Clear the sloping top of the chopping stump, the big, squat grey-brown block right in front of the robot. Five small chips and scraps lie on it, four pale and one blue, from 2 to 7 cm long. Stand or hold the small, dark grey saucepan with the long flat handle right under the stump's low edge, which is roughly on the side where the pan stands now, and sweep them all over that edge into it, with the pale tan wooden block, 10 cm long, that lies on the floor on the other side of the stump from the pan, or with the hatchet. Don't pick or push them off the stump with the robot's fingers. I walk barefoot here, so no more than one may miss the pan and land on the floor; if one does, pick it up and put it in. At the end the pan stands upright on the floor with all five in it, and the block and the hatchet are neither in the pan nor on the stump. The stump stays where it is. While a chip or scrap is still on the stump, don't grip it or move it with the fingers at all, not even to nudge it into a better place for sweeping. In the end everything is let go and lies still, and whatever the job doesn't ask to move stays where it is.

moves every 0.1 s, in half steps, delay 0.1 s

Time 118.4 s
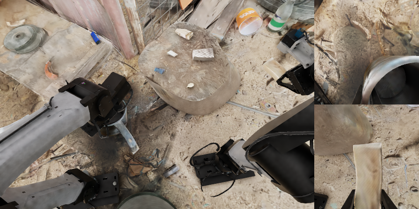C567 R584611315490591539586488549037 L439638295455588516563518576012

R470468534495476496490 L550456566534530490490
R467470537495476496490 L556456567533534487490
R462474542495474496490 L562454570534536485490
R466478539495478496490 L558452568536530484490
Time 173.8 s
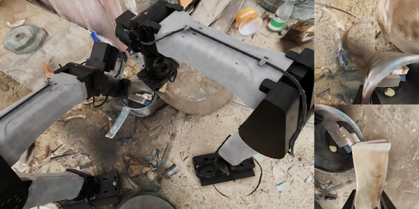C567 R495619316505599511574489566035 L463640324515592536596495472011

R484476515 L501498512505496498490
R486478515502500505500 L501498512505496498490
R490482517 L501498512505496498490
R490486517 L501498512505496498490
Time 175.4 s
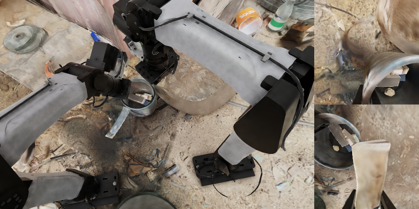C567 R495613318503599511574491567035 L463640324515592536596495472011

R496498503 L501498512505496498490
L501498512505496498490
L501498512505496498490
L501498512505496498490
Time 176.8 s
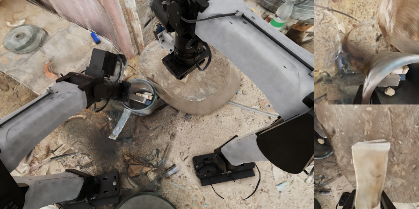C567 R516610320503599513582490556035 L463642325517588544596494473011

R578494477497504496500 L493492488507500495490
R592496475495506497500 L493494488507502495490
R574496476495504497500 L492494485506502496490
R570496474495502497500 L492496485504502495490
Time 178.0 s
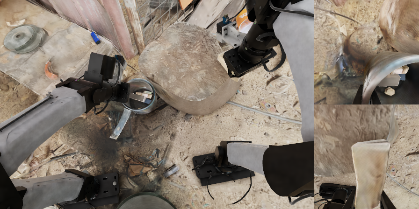C567 R554608317508599512591488540035 L463643326518586547596494473011

R556522467497500501500 L495502482
R570528465499504502500 L493504481
R552522474 L493504481
R544528477502500501500 L493504481
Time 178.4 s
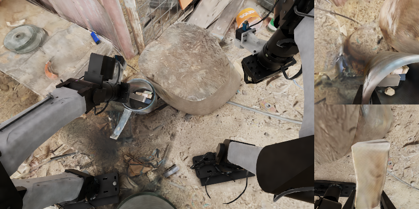C567 R565611312508599509593489534035 L463643326518586547596494473011

R545538475502500501500 L493506481
R556548467501504503500 L493506481
R543538474 L495506482
R535542477504500500500 L497506483
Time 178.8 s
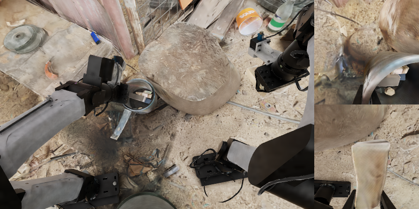C567 R574617308508599507595490529035 L462643325519585549596493474011

R534548476504500500500 L500504487
R541560466504504502500 L499504488
R535546474 L499504488
R535546479505502498500 L499504488
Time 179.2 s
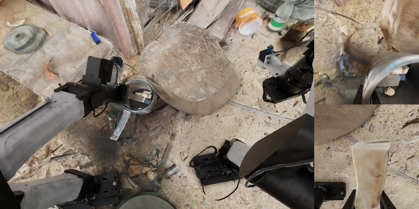C567 R581625303508599507596490525035 L462644325519585549596493474011

R536550480507502499500 L501504489
R543562470504504500500 L501504489
R532548475 L500504491
R534550481504500500500 L500504491
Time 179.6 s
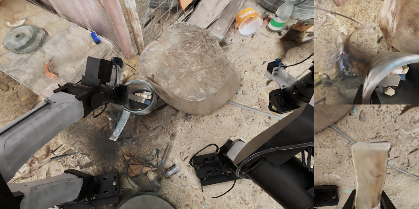C567 R588632298510599507597489520035 L462644324520585549596493473011

R536556480504502502500 L501504494
R543570470503506504500 L500504496
R531556477
R526554484504500500500
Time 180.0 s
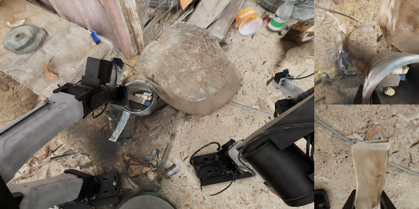C567 R595640293509599507598490515035 L462644324520585548596493472011

R523552489504500500500
R520556485
R515554487501502503500
R507536495
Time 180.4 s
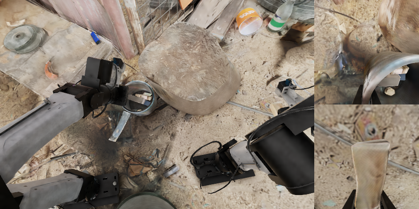C567 R600647291510599507599489513035 L462644324520585548596493472011

R498532499
R494532499
R488536497
R487534496
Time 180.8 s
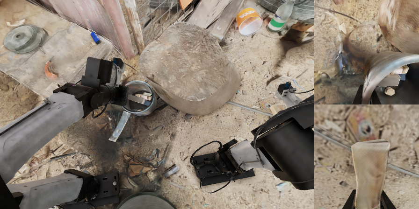C567 R601651291512599508598487513035 L462644324520585548596493472011

R487532496
R486530498
R484532497
R484526497
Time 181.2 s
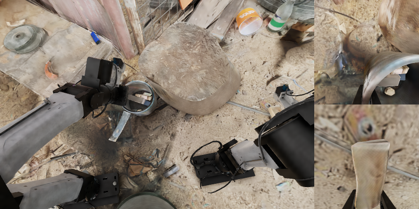C567 R602654291512599508598487513035 L462644324520585548596493472011

R484520497
R484514497
R482514496502500505500
R480514495501500507500
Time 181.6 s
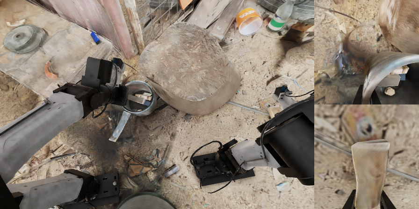C567 R602655291512599508598487513035 L462644324520585548596493472011

R482512496501500507500
R490504497
R492504498
R492502498
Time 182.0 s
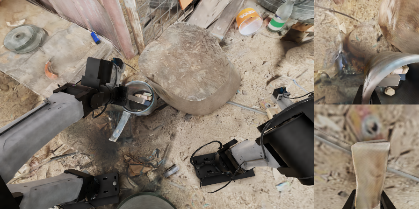C567 R601656291511599509598488513035 L462644324520585548596493472011

R492502498
R492502498
R492502498
R492502498
R494502499
R494502499
R494502499
R494502499
R495500497
R495502497
R495502497
R495502497
R495500497
R495500497
R495500497
R495500497
R495502497499500502528 L500500500500500500526
R496500498499500502528 L500500500500500500526
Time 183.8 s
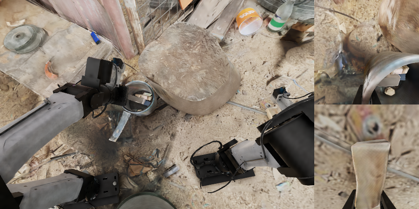C567 R600656290510599509599489513040 L462644324520585548596492472013

R502498501499500497518 L498502499499500502520
R521492508503500490500 L487524485489498508500
R522492506503502490500 L481544475480498513500
R522492504503502490500 L480546473480498513500
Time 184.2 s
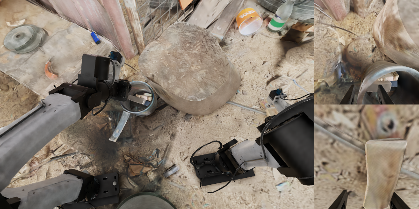C567 R597657289506600508599493514062 L464638327526580555595489471036

R522468506503500490500 L476522462480498513500
R521442508503500490500 L474490452486498511500
R519404507502500492500 L475444450491498509500
R513382504501500494500 L476402453
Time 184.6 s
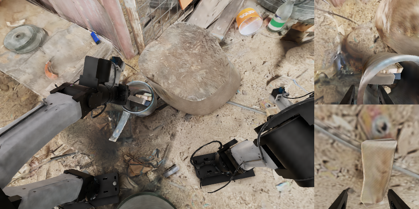C567 R599651291509599510599490514062 L462640322522585548596490472036

R502384496 L481382466
R489396490494502504500 L483390467
R483438485492502507500 L483440470490500506500
R485470486492502507500 L483484470488500507500
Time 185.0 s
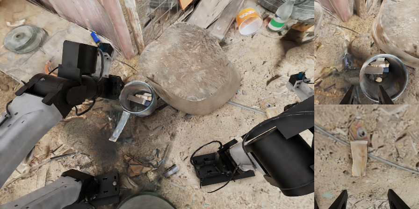C567 R602635292512599512598486514062 L462621321523582552596491472036

R486494487493502505500 L483510472488500507500
R494496490 L485510480493500505500
R503494495 L488504488
R504494495 L489502490
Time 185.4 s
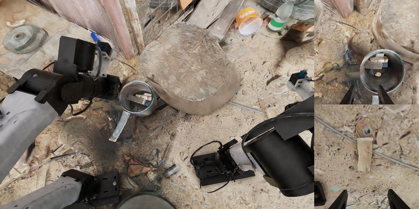C567 R599634290508599509599490514062 L461620318522585549596491473036

R505494498 L491502491
R506494501 L494502495
R506494501 L495504496
R504496502 L496506498
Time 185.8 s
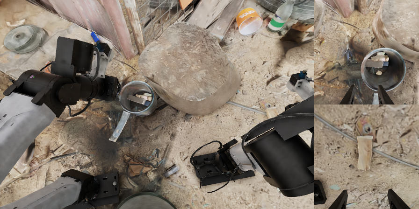C567 R600633290509599508599490513062 L460620317521585549596492472036

L498504499
hold
hold
hold
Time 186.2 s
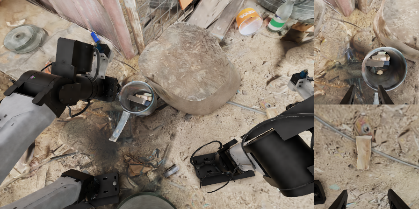C567 R600633290510599508599489513062 L459620317521585548596492473036

hold
hold
hold
hold
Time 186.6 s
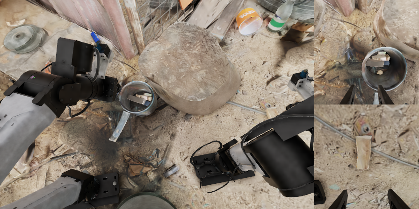C567 R600633290510599508599489513062 L459620317521585548596492473036

hold
hold
hold
hold
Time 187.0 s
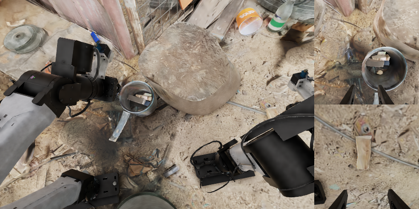C567 R600633290510599508599489513062 L459620317521585548596492473036

hold
hold
hold
hold
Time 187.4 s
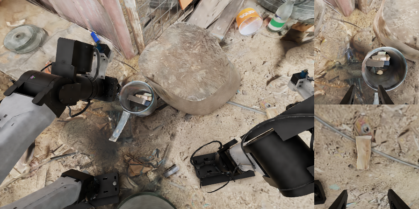C567 R600633290510599508599489513062 L459620317521585548596492473036

done
